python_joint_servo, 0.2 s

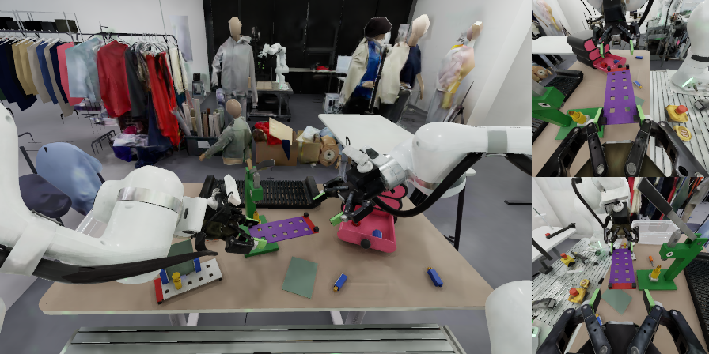R joints 88 -57 -75 -146 9 132 -89, 375 -156 198, -23 85 -48, 97 26 -1, 84. L joints -65 -21 18 -153 -116 159 138, 329 9 166, 24 -85 -47, -96 -28 1, 71. Camera -118 11 589, 86 -3 -50, -2 -100 2
right.servo_j([1.539, -1.000, -1.302, -2.552, 0.152, 2.306, -1.555])
right.gripper.move(0.084)
left.servo_j([-1.137, -0.366, 0.312, -2.672, -2.033, 2.769, 2.407])
left.gripper.move(0.071)

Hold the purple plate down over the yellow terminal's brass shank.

right.servo_j([1.481, -0.930, -1.162, -2.532, 0.159, 2.287, -1.382])
left.servo_j([-1.119, -0.367, 0.343, -2.680, -1.967, 2.748, 2.381])
left.gripper.move(0.031)
